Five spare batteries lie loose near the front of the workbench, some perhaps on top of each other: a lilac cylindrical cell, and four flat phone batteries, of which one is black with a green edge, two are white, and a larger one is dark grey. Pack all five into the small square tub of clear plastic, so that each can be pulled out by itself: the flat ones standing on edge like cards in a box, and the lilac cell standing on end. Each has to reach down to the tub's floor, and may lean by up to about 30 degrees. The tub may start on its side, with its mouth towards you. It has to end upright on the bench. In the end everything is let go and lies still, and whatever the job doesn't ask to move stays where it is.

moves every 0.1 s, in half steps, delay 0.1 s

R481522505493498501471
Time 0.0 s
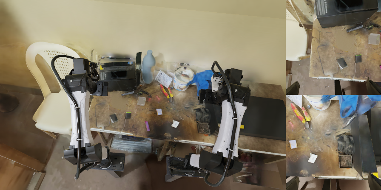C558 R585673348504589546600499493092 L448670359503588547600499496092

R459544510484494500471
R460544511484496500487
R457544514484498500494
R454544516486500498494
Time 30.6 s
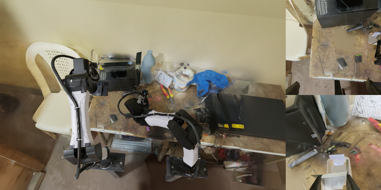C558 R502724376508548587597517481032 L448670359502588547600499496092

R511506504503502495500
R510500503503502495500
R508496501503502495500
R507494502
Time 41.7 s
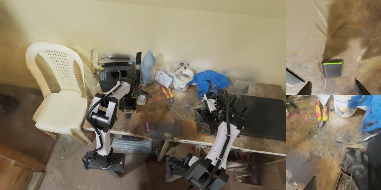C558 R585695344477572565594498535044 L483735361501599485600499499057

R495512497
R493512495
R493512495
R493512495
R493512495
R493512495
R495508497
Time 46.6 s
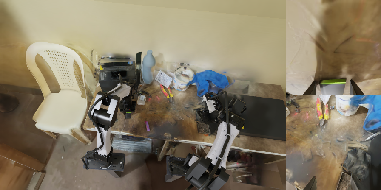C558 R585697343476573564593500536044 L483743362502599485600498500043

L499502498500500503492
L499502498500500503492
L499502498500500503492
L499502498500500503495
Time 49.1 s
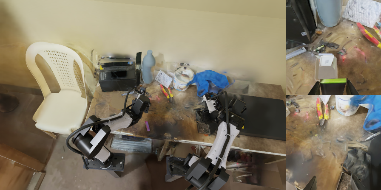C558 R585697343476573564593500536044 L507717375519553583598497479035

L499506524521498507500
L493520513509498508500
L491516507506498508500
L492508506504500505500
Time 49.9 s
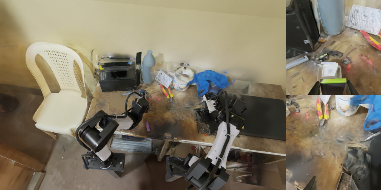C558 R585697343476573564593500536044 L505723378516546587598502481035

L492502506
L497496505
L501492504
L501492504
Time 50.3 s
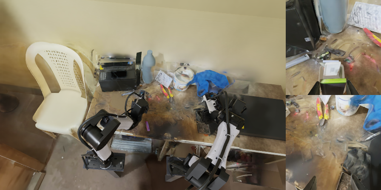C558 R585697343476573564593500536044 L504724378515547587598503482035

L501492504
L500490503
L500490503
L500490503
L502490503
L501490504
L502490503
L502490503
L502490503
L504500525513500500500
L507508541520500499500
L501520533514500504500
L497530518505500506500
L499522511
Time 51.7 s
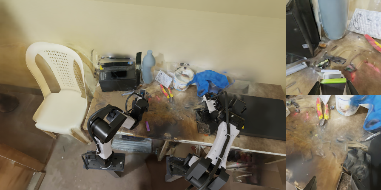C558 R585697343476573564593500536044 L505726383516539591598503482035

L500526510
L498520507
L499514508504500502500
L502508512507500499500
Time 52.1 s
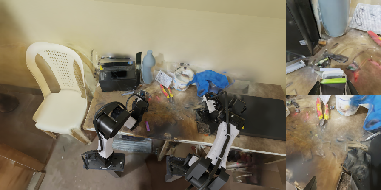C558 R585697343476573564593500536044 L505730385515537592598504482035

L502512512506500501500
L500514510506500501500
L500510513507500499500
L500510510
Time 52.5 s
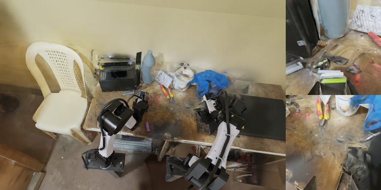C558 R585697343476573564593500536044 L506733386516533593598503482035

L499506506
L501500504
L501500504
L501500504
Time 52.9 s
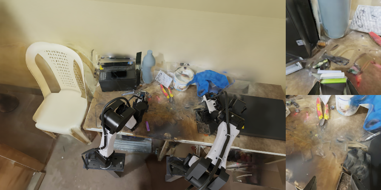C558 R585697343476573564593500536044 L506733387515533593598503482035

L501500504
L501500504
L501500504
hold
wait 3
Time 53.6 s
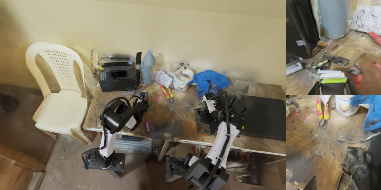C558 R585697343476573564593500536044 L505733387515533593598504482035

hold
hold
hold
L502498499500500500514
L502498499500500500510
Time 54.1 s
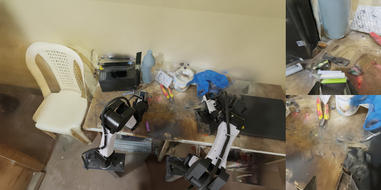C558 R585697343476573564593500536044 L505734387515533593598504483037

L503496500503500500505
L503492500
L503490500
L501492502
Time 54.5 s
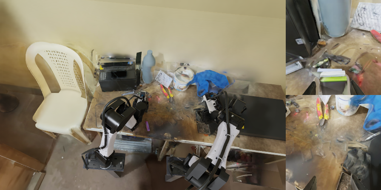C558 R585697343476573564593500536044 L505735387515534593598505483046

L501490502
L503490500
L503490500
L503490500
L501490502
L503490500
L503490500
L503492500
L503492500
L503492500
L503492500
L503492500
L501492502
L501492502
L502494499
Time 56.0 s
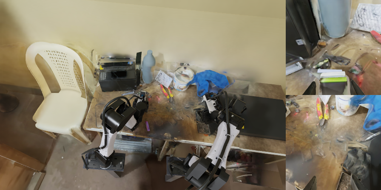C558 R585697343476573564593500536044 L505734387515533593598505483046

L503494500
L502494499
L503494500
L503494500
L503494500
L503494500
L503494500
L502494499
L501472489502502496500
L503448478503502495500
L494438467495498491507
L485440456488494489507
L474462457476488486515
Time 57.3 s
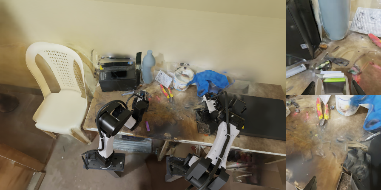C558 R585697343476573564593500536044 L505729385514536592598505483050

L466478461466484483512
L463482466464482477506
L466468476468480472500
L466460483471480470500
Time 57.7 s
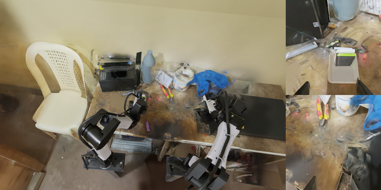C558 R585697343476573564593500536044 L498730377506557582599504489063

L467462481469480471500
L470468478466480471500
L471470477466480471500
L471472477466480471500
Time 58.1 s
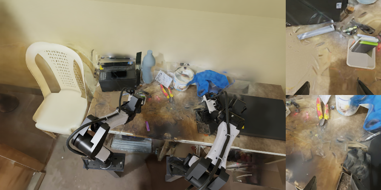C558 R585697343476573564593500536044 L488729372500575566600499501063

L470472475468482472500
L472474474468482472500
L472474474466482473500
L473474473466482476500
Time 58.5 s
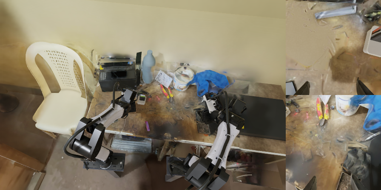C558 R585697343476573564593500536044 L480728366499589546599494513063

L473476476466482476500
L472484474464482477500
L469494471460482478500
L472496471458484480500
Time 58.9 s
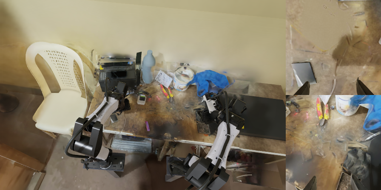C558 R585697343476573564593500536044 L472726361501597525596492526063

L473494473459484481500
L478494479462486482500
L479496481463486483500
L480510491472490487500
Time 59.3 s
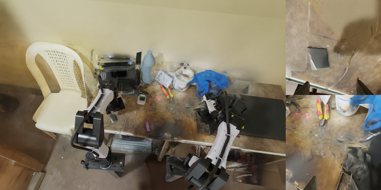C558 R585697343476573564593500536044 L464726356505600501592495538063

L480522498480494491500
L483526498485496494500
L488522497491498495500
L490518500495498497500
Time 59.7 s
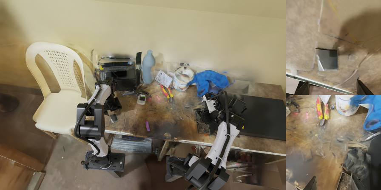C558 R585697343476573564593500536044 L460730356507599489591498542063

L493516501
L494518499
L495518497
L492518493496500498500
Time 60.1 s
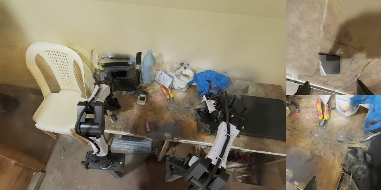C558 R585697343476573564593500536044 L458732357507599489591498542063

L493522491
L494520487
L498516481493498498500
L499514480493498498500
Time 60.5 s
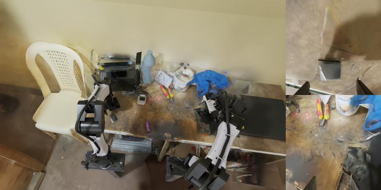C558 R585697343476573564593500536044 L458734359507599490591498541063

L499514480493498498500
L499512480493498498500
L499512480492498499500
L499512480492498499500
L499512480493498498500
L499510480493498498500
L499510480493498498500
L499510480493498498500
L499510480493498498500
L499510480493498498500
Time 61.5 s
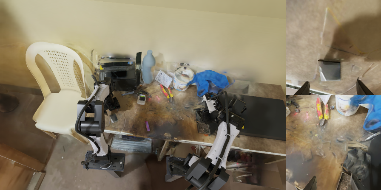C558 R585697343476573564593500536044 L457734358507599490591498541063

L500508484494498499500
L503504490
L501502494
L502502496
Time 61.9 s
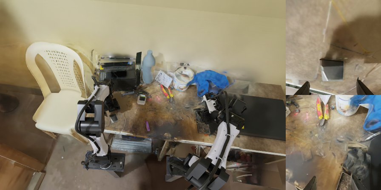C558 R585697343476573564593500536044 L457735357507599487591499542063

L502502496
L502502496
L502502496
L502502496
L502502496
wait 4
L500512500500498500500
L500524500500496500500
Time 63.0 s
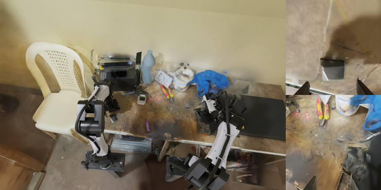C558 R585697343476573564593500536044 L457736356507599487591499542063

L500528500
L500528497497494500500
L499518498497494500500
L500516500
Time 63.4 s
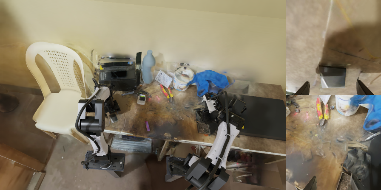C558 R585697343476573564593500536044 L457740356507599487591499542063

L498516501
L498520501
L499520498
L500516500
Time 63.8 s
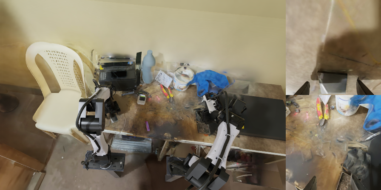C558 R585697343476573564593500536044 L457742356507599487590499543063

L500510500
L498506501
L498506501
L498506501
L498506501
L498506501
L498506501
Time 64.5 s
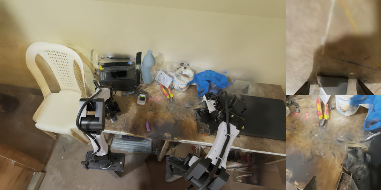C558 R585697343476573564593500536044 L457743356508599487590499543063

L500506500
L500504500
L500504500
L500504500
L500504500
L500504500
L500504500500498500495
L500504500500498500495
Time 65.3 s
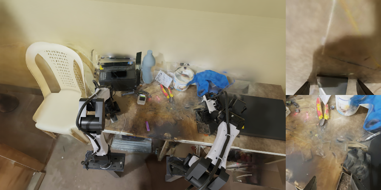C558 R585697343476573564593500536044 L457743356508599487590498544063

L500504500498500501492
L500504497498500501492
L500504497498500501492
L500504497498502501492
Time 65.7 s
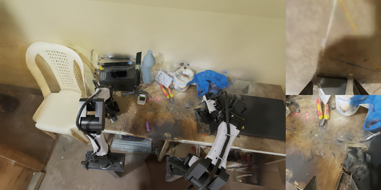C558 R585697343476573564593500536044 L457743357508599488589498545051

L500504497497502500492
L501504494497502500492
L501504494497502500492
L501504494497502500492
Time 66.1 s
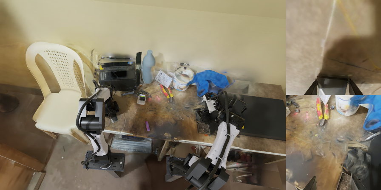C558 R585697343476573564593500536044 L457743357509599488589498545042

L501504494497502500492
L501504494497502500495
L499504493498502501495
L502480506506502501506
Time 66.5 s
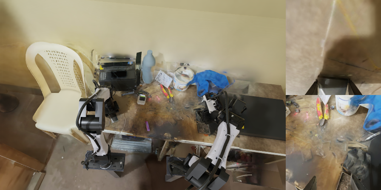C558 R585697343476573564593500536044 L457743357509599488589498545041

L505456516511502501500
L517440522526506500500
L529424533540508499500
L549418535553510499500
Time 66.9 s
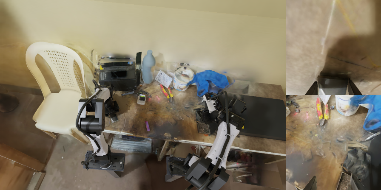C558 R585697343476573564593500536044 L458739359509600495590495544041

L562430530554510498500
L572442519552510497500
L573444518549508497500
L572442519550506499500
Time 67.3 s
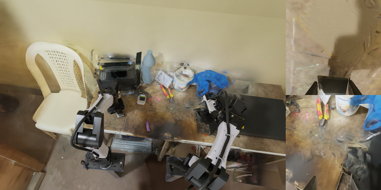C558 R585697343476573564593500536044 L468732363511597520592482535041

L569442522551504500500
L567442520551504500500
L565442520551504500500
L563442521551502500500
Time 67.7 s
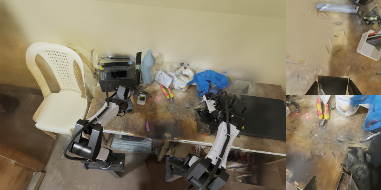C558 R585697343476573564593500536044 L482726367516588545593472523041

L560442521551502500500
L557440521551502500500
L556440519552502502500
L549440520552502502500
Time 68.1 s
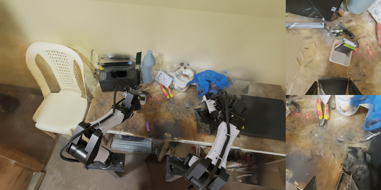C558 R585697343476573564593500536044 L496720371521569569593464507041

L541444519552502502500
L520470525541498503500
L507494528527496509500
L499512524517496512500
